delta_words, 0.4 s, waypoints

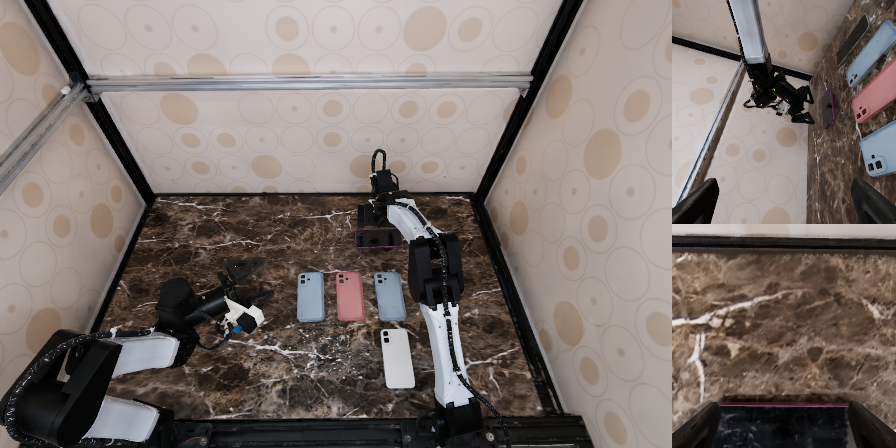R 139 847 728, -1 86 51, 100 0 2, 94. L -161 706 423, 85 1 52, 12 97 -23, 94. Camera 900, 1 77 64, 100 -1 0

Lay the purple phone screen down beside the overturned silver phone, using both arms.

R right 2 down 26 away 13 tipnear 2 ccw 1 tipright 1 open 1 L right 0 ccw 1 open 1
